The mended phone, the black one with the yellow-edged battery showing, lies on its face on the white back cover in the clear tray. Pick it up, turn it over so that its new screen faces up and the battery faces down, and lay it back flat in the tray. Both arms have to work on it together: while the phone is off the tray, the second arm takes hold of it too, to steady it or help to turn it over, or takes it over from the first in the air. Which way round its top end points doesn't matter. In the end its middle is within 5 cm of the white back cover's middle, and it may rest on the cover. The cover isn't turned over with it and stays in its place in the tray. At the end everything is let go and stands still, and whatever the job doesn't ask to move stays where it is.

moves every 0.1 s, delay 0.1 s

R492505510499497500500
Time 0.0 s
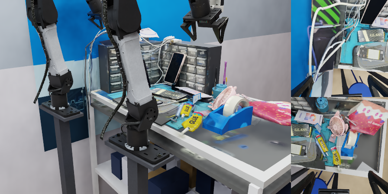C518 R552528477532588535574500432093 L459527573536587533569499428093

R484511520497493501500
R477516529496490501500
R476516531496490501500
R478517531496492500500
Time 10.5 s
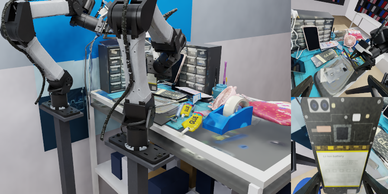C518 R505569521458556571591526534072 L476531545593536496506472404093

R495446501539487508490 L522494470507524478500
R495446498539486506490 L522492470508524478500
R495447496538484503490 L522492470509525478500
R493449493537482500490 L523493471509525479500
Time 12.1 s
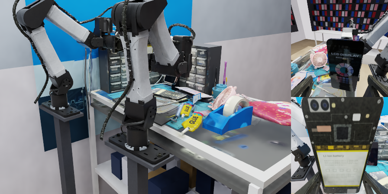C518 R502550517430502571571504570072 L496538524581502442442495419093

R501497500 L500498493502505497500
R502499501 L498496496502503497500
L499497496501503498500
L499498497
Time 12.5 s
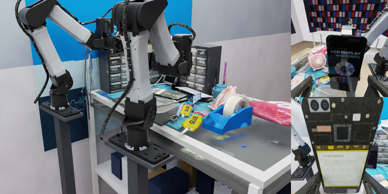C518 R502548517429500570570501571072 L496538523580501440440497420093

L499498497
L499499498
L499499498
hold
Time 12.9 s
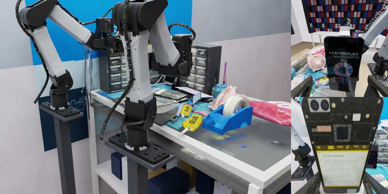C518 R502548517429500570570501571072 L496538523579500438438498421093

hold
hold
hold
L504500496500503500500
L508500492500507500500
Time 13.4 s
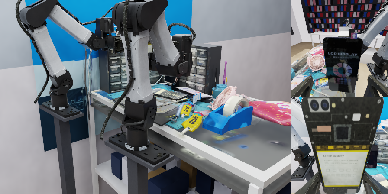C518 R502548517429500570570501571072 L496537522578500438438498422093

L511499490500508500500
L510494491501506499500
L508492492502504497500
L507493494502503497500
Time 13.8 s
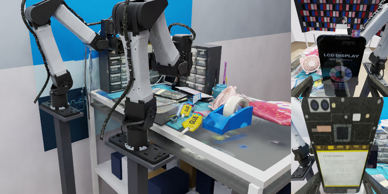C518 R502548517429500570570501571072 L499539519573501432432496427093

L507495496502502498500
L507494497
L507494497
L508496497
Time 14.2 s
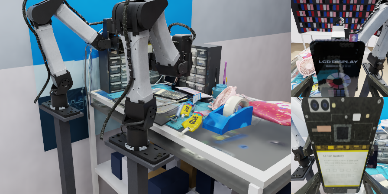C518 R502548517429500570570502571072 L500538516570500429429497430093

L507497500
L506497503
L505497505501497499500
L505497505501497499500
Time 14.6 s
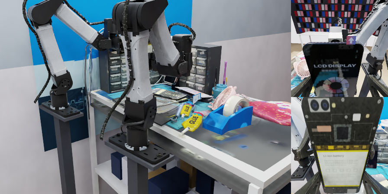C518 R502548517429500570570502571072 L501538515569500428428497431093

L505497505501497499500
L505497504501497499500
L504497504
L503498503
L501500501
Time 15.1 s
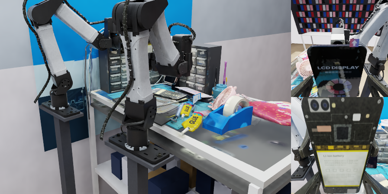C518 R502548517429500570570502571072 L502537516570500429429498430093

L500500501
hold
hold
hold
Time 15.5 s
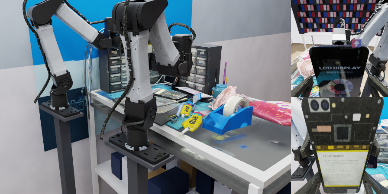C518 R502548517429500570570502571072 L502537516571501430430498429093

hold
L500500499500500500468
L500500499500501500468
L500500500500500500483
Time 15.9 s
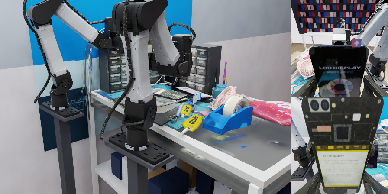C518 R502548517429500570570502571072 L502537516571501430430498429076

L500500500500500500490
L500500500500500500490
L500500500500500500490
R500500500500500500521
R500500500500500500521
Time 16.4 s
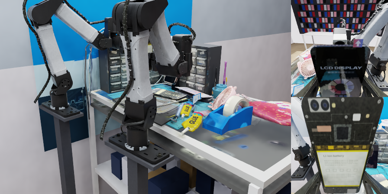C518 R501548517429500570570502571075 L502537516571501430430498429073

R500500500500500500515
hold
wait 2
R506500495498505500500 L497499503
R511500490497509500500 L494499507
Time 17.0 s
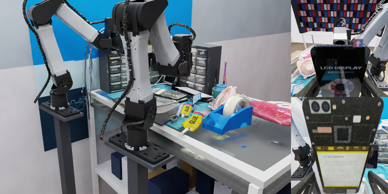C518 R502549517429501570570502571092 L502538516571501430430497429073

R519499482494516500500 L493503511501497501490
R522502476491520501500 L491506514501495503490
R524507474488522503500 L493511514504490508490
R525513474485523505500 L495513514506487511490
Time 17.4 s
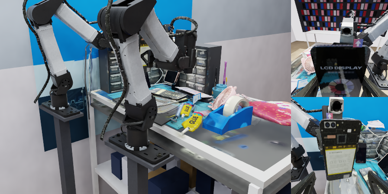C518 R509544512442503581581500558092 L501539520575503434434496425073

R523517475482521506500 L499516514510485515490
R521517476482520506500 L501522515512485518490
R519512477482518505500 L502529514514486521490
R518508477484516504500 L501533512515488523490
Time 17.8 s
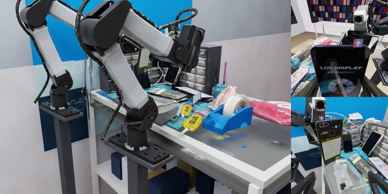C518 R518546505464513592593508536092 L502543525582518446446496416073

R516506478484514504500 L500534509517492523490
R514506478485513504500 L500534508518495524490
R511505479485511503500 L500536508518497524490
R510504479486510503500 L499535507518499524490
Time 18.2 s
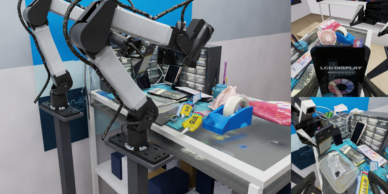C518 R526546499480526594598513517092 L504551529580544459454500411073

R508502480486509503500 L498534506519501523490
R508502481487508503500 L497532505519502522490
R508502482487507504500 L496530505519504522490
R508502483487506505500 L496529505518505522490
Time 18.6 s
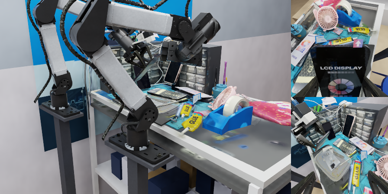C518 R531545493491537592599515504092 L505561531567568468453506412073

R507502483488506505500 L496528505518507522490
R505501483488505505500 L495528505517508522490
R504500484489504505500 L493528504517510522490
R505499485489504505500 L492528503516511522490
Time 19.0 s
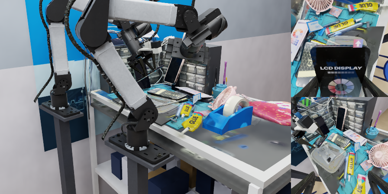C518 R536545488497548588598517494092 L507569532548585478445510417073

R504499485489503505500 L490527502515512522490
R504499485490503505500 L490526502515512522490
R501499488492502505500 L489525503514513522490
R498500491494501505500 L488524503514514522490
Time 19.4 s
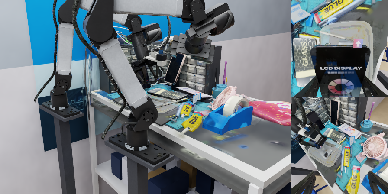C518 R540544484500557582597519487092 L507578533528595487433510427073

R495500495496499504500 L487524502513514523490
R494499497498499503500 L486524502513515523490
R494498498 L485524501509511518490
R495498499 L484522501506507513490
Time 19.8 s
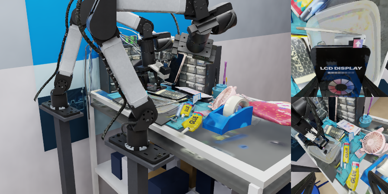C518 R540544483500560580597520485092 L508585534510599498422506438073

R495497499 L484519501503503509490
R495497500 L485519500502502508490
R496497500 L486520498500501507490
R497497500 L488517497500501507490
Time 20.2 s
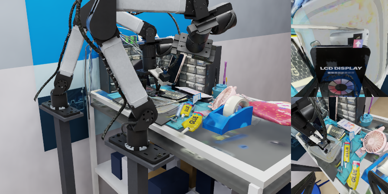C518 R540544482499561579597521485092 L507590535505600502419505442073

R498498501 L488515496500501506490
R499498501 L489514496499501505490
R499498501 L488515496499500505490
R499498501 L488516496499500506490
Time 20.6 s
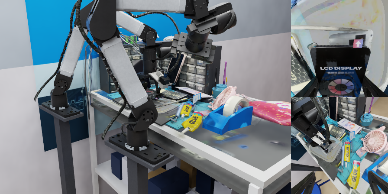C518 R539544482498561579597521485092 L507592535505600502419505442073

R499498501 L487515496499500506490
L487512496499500506490
L487509496499500506490
L488508496499500506490
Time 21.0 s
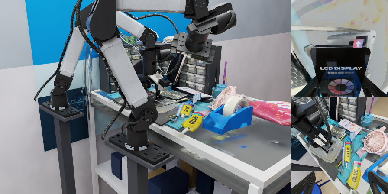C518 R539544482498561580597522486092 L507594535504600502419505442073

L487507496499500506490
L487507496499500506490
L488506497499500505490
L490505497499500504490
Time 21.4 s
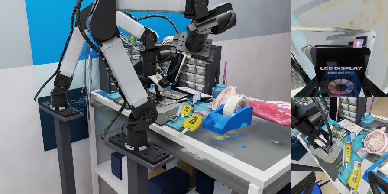C518 R539544482498560580597522486092 L507595534503600502418504442073

L492503498499500503490
L495501499
L498500499
hold
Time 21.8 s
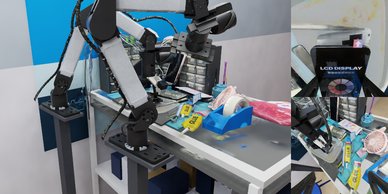C518 R539544482498560580597522486092 L504596534500600501418501442073

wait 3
L501502500
L501505500
L501508500
L501510500
L503508501
